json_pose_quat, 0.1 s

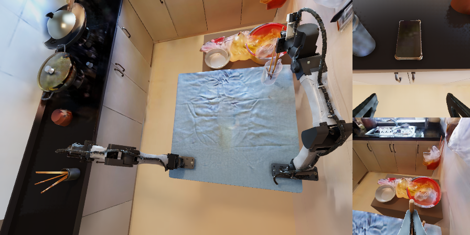R 577 -216 348, 91 17 -39, 17 -98 -2, 4. L 15 894 162, -1 78 -63, 100 0 -1, 93. Camera 2 4 1060, 25 30 -92, 8 -95 -29
{"right": {"position": [0.577, -0.216, 0.348], "rotation": [0.056, -0.830, -0.067, -0.551], "gripper": 0.004}, "left": {"position": [0.015, 0.894, 0.162], "rotation": [0.307, -0.638, -0.638, -0.303], "gripper": 0.093}}

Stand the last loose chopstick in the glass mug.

{"right": {"position": [0.567, -0.218, 0.349], "rotation": [0.058, -0.810, -0.066, -0.580], "gripper": 0.000}, "left": {"position": [0.048, 0.866, 0.176], "rotation": [0.317, -0.633, -0.630, -0.319]}}
